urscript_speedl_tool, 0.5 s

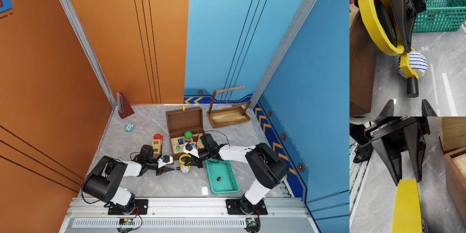R 59 812 335, -85 48 -19, -2 33 94, 10. L -20 830 323, 91 40 5, 4 4 -100, 31. Camera 879, -1 76 65, 100 1 0

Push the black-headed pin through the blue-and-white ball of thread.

speedl(in_tool([0.072, -0.033, -0.080, -0.10, 0.01, 0.02]), a=5) # right
rq_move(255) # right
speedl(in_tool([-0.001, -0.036, -0.161, 0.43, -0.35, -0.20]), a=5) # left
rq_move(168) # left
